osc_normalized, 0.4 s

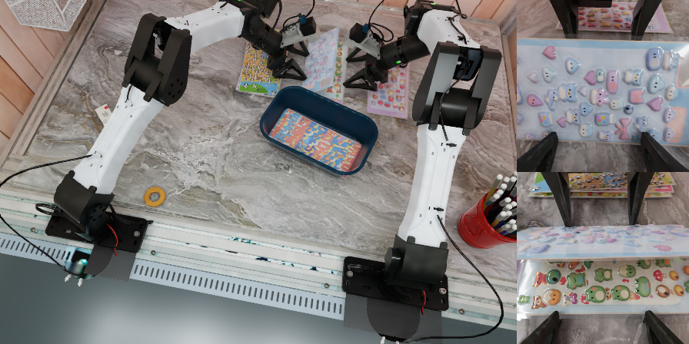R 504 -178 13, 1 74 -67, 100 -2 0, 78. L 502 -59 15, 2 -81 -59, -100 -4 2, 78. Camera -145 -60 725, 42 8 -91, 18 -98 0

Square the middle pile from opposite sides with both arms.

[-0.001, -0.061, 0.000, 0.000, 0.000, 0.000, -0.75, -0.002, 0.131, 0.022, -0.008, 0.000, 0.005, -0.72]
